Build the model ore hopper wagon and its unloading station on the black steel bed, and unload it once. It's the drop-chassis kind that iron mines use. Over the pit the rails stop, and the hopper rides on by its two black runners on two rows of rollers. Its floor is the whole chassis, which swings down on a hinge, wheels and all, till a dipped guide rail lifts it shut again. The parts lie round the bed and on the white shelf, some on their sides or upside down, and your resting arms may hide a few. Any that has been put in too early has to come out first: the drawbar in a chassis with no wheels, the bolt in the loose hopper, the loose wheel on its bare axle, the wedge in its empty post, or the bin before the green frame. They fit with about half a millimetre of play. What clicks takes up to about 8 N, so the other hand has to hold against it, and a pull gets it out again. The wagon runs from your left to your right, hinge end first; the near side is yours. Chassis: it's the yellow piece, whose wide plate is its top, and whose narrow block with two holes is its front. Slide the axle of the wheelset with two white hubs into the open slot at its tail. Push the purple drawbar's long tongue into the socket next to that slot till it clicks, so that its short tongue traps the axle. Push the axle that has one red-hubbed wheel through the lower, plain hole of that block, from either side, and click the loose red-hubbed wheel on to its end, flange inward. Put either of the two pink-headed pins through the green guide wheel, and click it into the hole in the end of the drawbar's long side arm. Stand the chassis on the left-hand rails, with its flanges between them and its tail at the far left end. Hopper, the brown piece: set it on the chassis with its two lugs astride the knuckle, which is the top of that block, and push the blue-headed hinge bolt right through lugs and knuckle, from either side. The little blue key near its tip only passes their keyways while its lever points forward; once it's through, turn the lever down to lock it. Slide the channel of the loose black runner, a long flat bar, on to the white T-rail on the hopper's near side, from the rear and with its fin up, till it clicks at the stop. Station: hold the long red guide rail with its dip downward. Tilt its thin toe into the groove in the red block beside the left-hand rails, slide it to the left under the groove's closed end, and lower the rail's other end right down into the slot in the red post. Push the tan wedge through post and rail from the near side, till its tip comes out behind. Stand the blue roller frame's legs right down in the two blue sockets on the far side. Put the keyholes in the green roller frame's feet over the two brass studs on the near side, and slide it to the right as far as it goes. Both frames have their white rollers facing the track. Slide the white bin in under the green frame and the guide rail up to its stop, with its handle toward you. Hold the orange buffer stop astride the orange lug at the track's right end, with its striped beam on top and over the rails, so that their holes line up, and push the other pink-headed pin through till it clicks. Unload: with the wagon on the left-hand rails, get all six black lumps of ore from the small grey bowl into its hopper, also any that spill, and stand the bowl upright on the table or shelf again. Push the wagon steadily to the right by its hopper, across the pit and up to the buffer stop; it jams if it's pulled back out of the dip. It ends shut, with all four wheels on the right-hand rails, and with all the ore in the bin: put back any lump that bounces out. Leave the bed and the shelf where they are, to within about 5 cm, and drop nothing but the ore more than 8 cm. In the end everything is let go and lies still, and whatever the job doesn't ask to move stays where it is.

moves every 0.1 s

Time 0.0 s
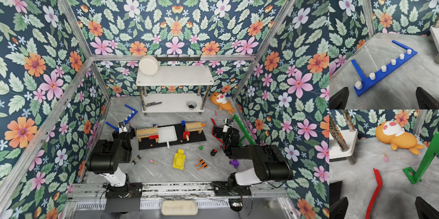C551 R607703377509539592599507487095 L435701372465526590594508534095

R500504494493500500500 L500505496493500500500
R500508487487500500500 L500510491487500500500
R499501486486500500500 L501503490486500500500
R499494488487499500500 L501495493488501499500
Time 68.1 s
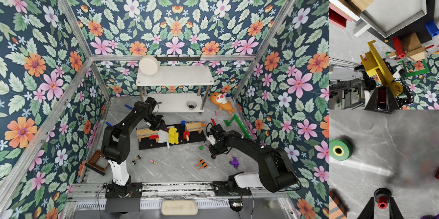C551 R588720334498600503596501529022 L509685360566574487540479589013

R504512484493500498500
R503511486494500498500
R503510487495500498500
R503510488495500498500
R504510488495501498500
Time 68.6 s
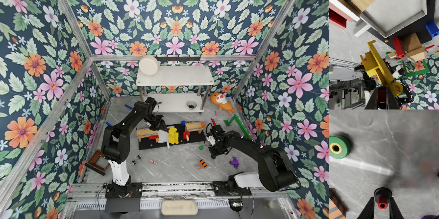C551 R588720333499600502596501529022 L509685360566574487540479589013

R504509488496501498500
R503507490496500499500
R502504495
R501501499
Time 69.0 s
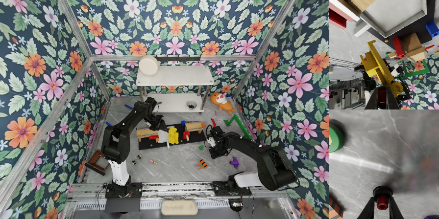C551 R589722331500600499596501529022 L509685360566574487540479589013

hold
hold
hold
R500500500500500500478
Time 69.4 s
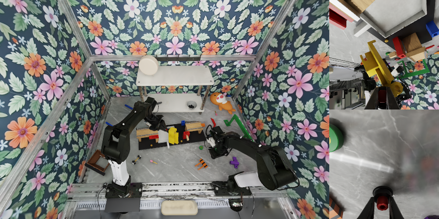C551 R589722331500600499596501529018 L509685360566574487540479589013

R500500500500500500478
R500500499500500500487
R500500499500500500487
R500500500500500500487
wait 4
R497487498500499501490
R495474496501498502490
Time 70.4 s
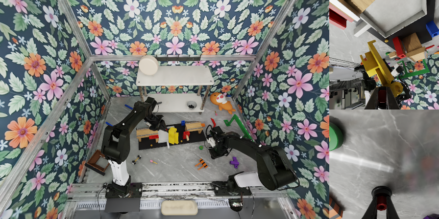C551 R589722330500600498596501529014 L509685360566574487540479589013

R486468500507494506490
R477467507513491509490
R471471509516488511490
R469475510517487512490
